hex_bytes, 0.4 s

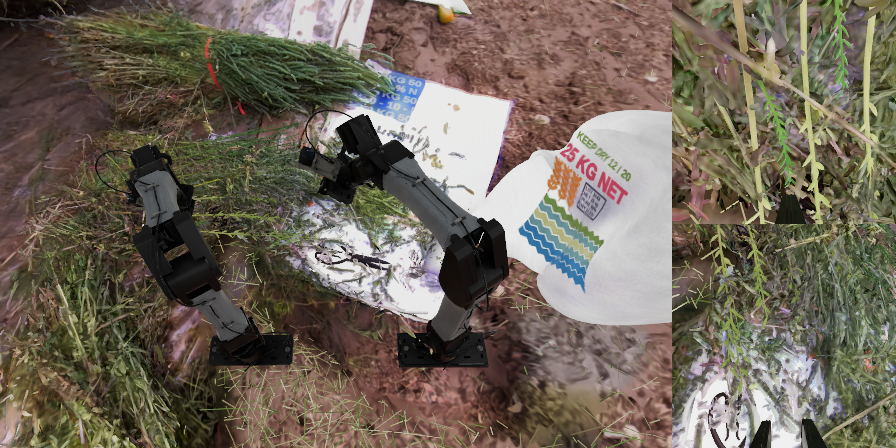R -40 762 519, -59 77 23, 27 -9 96, 18. L -404 871 514, -10 97 22, 12 -21 97, 0. Camera 976, -1 88 48, 100 2 0

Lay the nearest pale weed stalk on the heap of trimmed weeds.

7FB8068057FC800804CF59607CF8168E78207F3AF7
